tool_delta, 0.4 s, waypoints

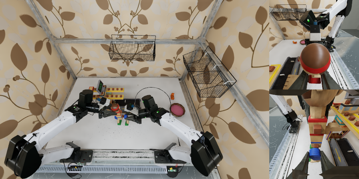R -50 668 313, -89 45 4, 4 1 100, 30. L -118 606 321, 97 22 -6, -6 1 -100, 31. Camera 867, 0 78 63, 100 0 0

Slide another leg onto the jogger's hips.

R501504501498499499475 L500500500500500500475
